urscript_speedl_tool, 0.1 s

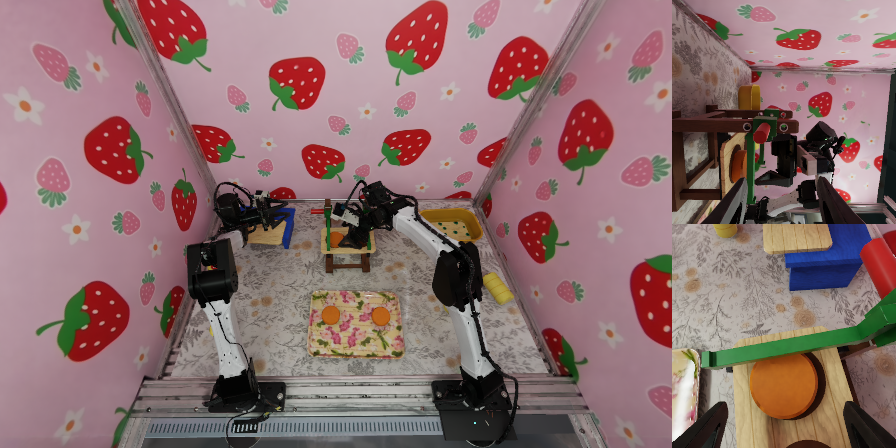R 23 739 567, -70 70 12, 16 0 99, 86. L -178 693 641, 95 1 33, 0 -100 2, 53. Camera 893, 0 77 64, 100 0 0

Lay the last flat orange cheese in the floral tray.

speedl(in_tool([-0.010, 0.008, 0.025, 0.00, 0.00, 0.00]), a=5) # right
rq_move(23) # right
speedl(in_tool([0.000, 0.000, 0.000, 0.00, 0.00, 0.00]), a=5) # left
rq_move(114) # left
